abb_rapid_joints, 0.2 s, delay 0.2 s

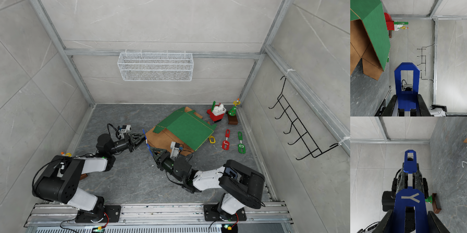R joints 61 89 27 62 10 90, 234 49 187, 64 77 0, -1 0 -100, 43. L joints -11 88 25 63 55 -90, 318 105 187, 42 -91 0, 1 1 100, 25. Camera -124 -42 876, 65 -2 -76, -1 -100 2
T_ROB_R: MoveAbsJ [60.5,89.2,26.7,62.4,10.2,90.3], vmax, fine, tool0;
T_ROB_R: g_MoveTo 43.0;
T_ROB_L: MoveAbsJ [-10.6,88.4,25.4,63.3,54.7,-90.3], vmax, fine, tool0;
T_ROB_L: g_MoveTo 25.3;

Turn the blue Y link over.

T_ROB_R: MoveAbsJ [60.4,89.2,26.7,62.0,10.5,90.3], vmax, fine, tool0;
T_ROB_R: g_MoveTo 20.6;
T_ROB_L: MoveAbsJ [-10.6,88.1,25.5,62.6,55.0,-89.7], vmax, fine, tool0;
T_ROB_L: g_MoveTo 44.4;
